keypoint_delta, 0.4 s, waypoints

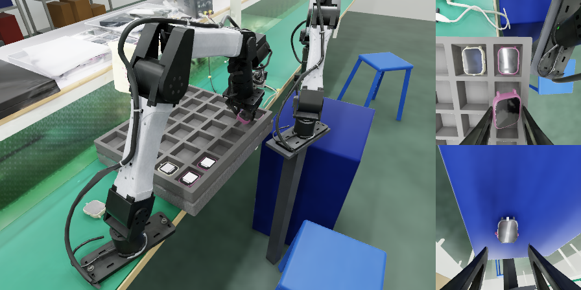R 370 609 1103, 2 97 -24, 94 -10 -33, 60. L 79 470 733, 14 96 23, 82 1 -57, 43. Camera 581, 0 62 78, 100 0 0

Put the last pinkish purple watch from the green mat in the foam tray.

R500504499504499499496500502 L498502504497499500515503488
